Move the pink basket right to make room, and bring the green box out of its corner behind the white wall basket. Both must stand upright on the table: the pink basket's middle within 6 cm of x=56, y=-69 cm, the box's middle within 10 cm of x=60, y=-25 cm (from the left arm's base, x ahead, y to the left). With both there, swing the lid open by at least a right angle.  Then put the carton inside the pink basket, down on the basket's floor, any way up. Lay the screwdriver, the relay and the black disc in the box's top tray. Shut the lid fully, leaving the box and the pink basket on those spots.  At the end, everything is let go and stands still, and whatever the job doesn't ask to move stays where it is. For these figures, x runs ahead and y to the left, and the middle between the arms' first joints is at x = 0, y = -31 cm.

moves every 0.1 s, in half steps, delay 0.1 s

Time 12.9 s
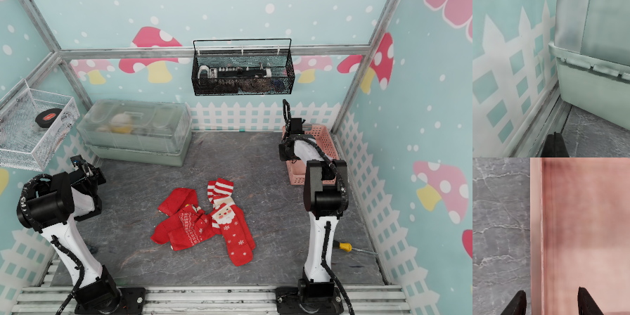C551 R558701417511586549599487500041 L347703403462519591592500538000

R489414483 L498490510505506503500
R488436479 L496488509505504503500
R488454481 L494488509505502503500
R489462485 L494490507
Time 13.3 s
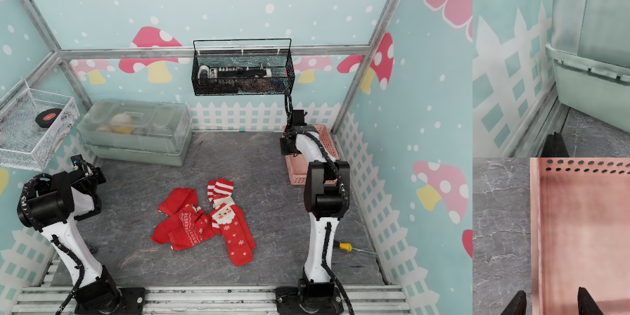C551 R558697416511587548599487500041 L347703403464519591593500537000

R488460489 L494490507
R487458493 L497494503
R489460495 L500496502
R492466500506498501500
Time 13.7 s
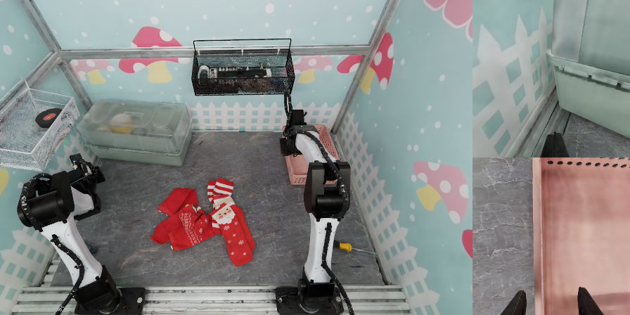C551 R557693414511587548599488501041 L347702404464517592593501537000

R498484500
R500500500
R500510500
R500510500
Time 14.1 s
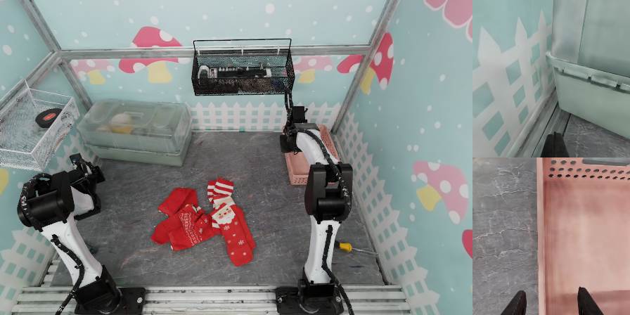C551 R557691414510586550599488500041 L347702404464516592593501537000

R500510500
R500510500
R500510500
R500510500
R500508500
R500508500
R500508500
R505496497508484508494 L485508521503502503500
R510486494519466516494 L470516543507504504500
R513466488531446525488 L453520565513506505500
R522428495548434533491 L445518574515508505500
R513400505562424536486 L450508577517508506500
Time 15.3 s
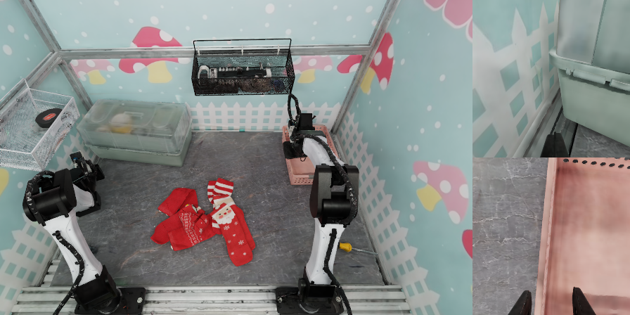C551 R562692410488582556598501520026 L339707414465511593594501535000

R499398506566414537491 L459502577515508505500
R486406499565408539487 L472498574511506505500
R482416490563406538491 L477500569506506501500
R482424482559408540490 L486508563500508498500
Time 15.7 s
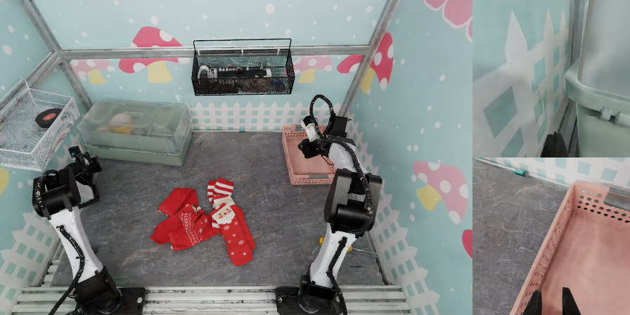C551 R566682410456562565586507551011 L333706425467502594594502533000

R483432482557412539495 L495516560495512497500
R478450477544426534492 L524526542493528494500
R476464468532440532500 L548530525491542494500
R474476468519460525500 L564528516491556496500
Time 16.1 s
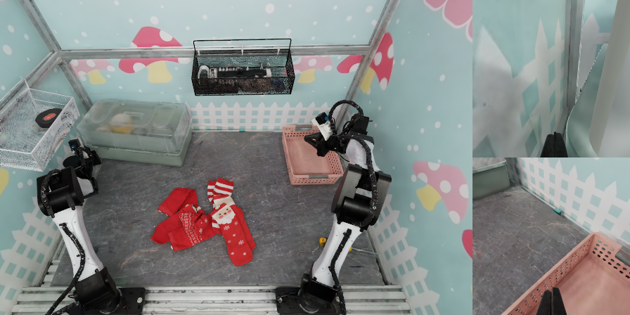C551 R567674411426538555560499580000 L333707433477502597597502523000

R479484473508474518500 L570522517493564496500
R484494478501486515500 L591516524492576498500
R493496486499492512500 L610516522492582498500
R496502489498496510500 L632514504492588498500
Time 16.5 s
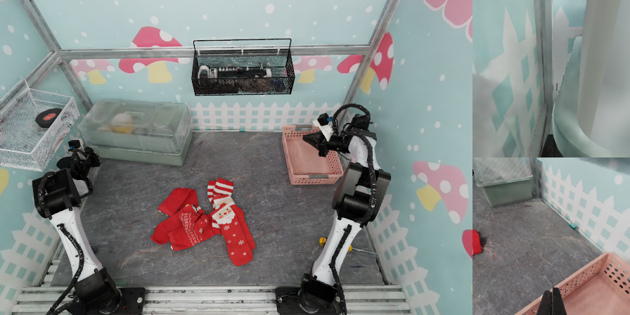C551 R565672409421534551554498584000 L337708435500503600600501500000

R498504491496496509500 L651514482494592499500
R499506494496498507500 L667512465494590499500
R501506496497498505500 L678510455494588499500
L681508448494578501500
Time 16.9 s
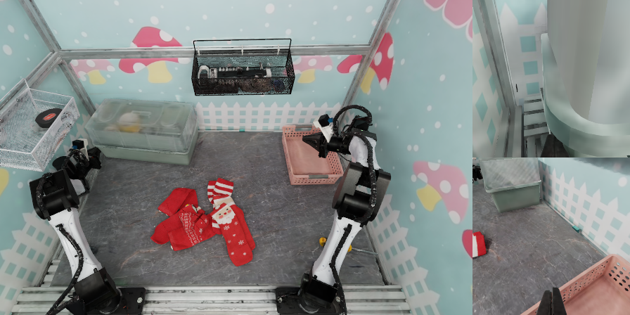C551 R565672408419531550552500585000 L349710432529505595596500471000

L681492448496568501500
R500496502 L682472452498558502500
L680460455499550504500
L673456458501536506500
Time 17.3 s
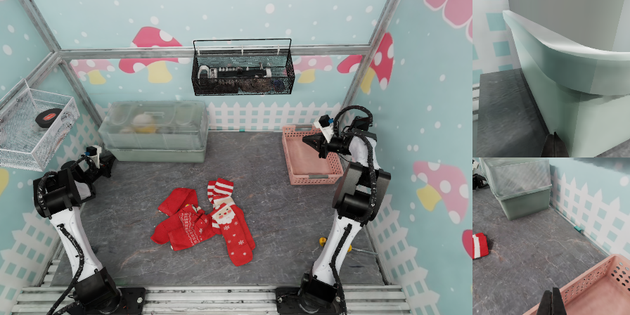C551 R565672408419531549552501585000 L370714424548511587588497452000

L664456460499524506500
L651460463498512508500
L640460469498502510500
L631460473497496512500
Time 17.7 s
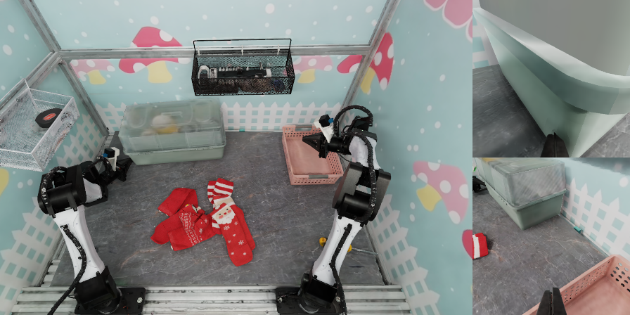C551 R565672408419531549552501585000 L388713418550516585586496450000

L624458474497494512500
L624460474496496509500
L627462472496498509500
L627464472494498507500
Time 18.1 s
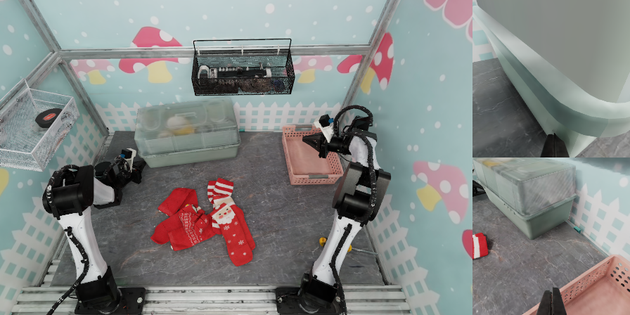C551 R565672408419531549552501585000 L406711413543525587590499456000

L625468470492496507500
L626468468491496504500
L626470468491496502500
L622472467492496500500
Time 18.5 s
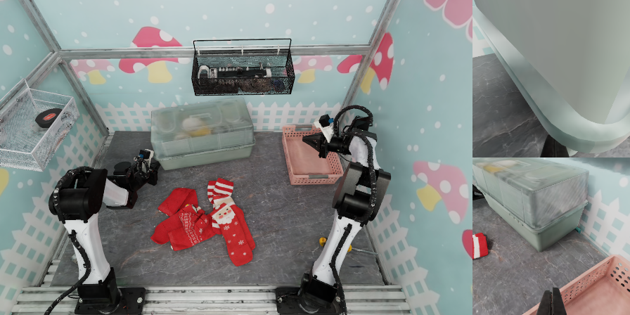C551 R565672408419531549552501585000 L421709410538531587591502460000

L620474467492494500500
L618476464494494499500
L616476466497492497500
L597476468499496496500
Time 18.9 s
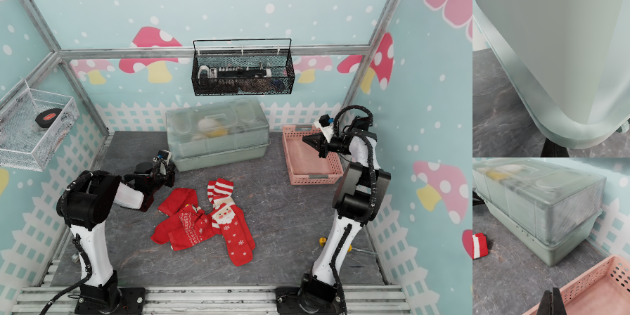C551 R565672408419531549552501585000 L439709405532536588593503464000

L579474474501496494500
L549470484504498493500
L529470490504500493500
L522468493504504493500
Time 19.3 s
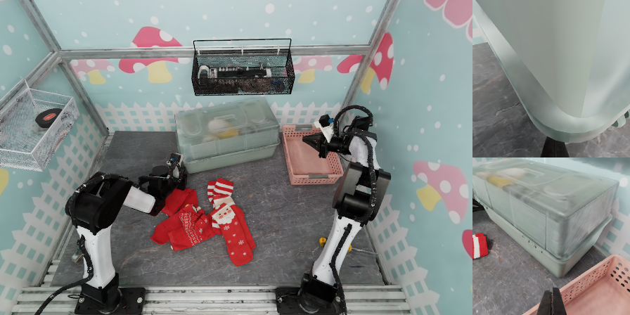C551 R565672408419531549552501585000 L444710404529536588594503467000

L522468493504506493500
L522468493503506495500
L522468493503506495500
L522470495505506495500
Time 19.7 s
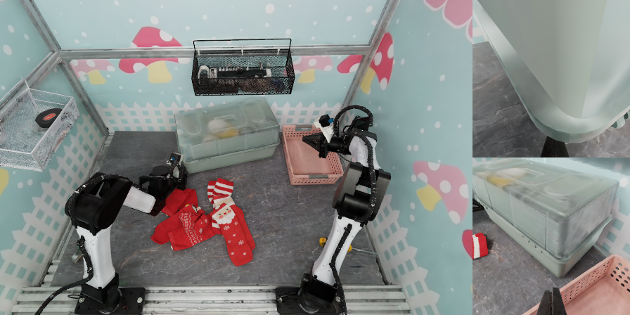C551 R565672408419531549552501585000 L444709403529537588595503468000

L522476495505506495500
L521482496505506495500
L519486498505506495500
L514488501505506497500
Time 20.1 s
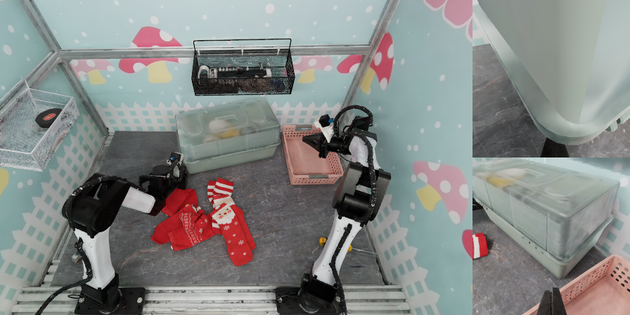C551 R565672408419531549552501585000 L446707402530536588594502467000

L508488502505504497500
L505490503
L503490503
L503490503
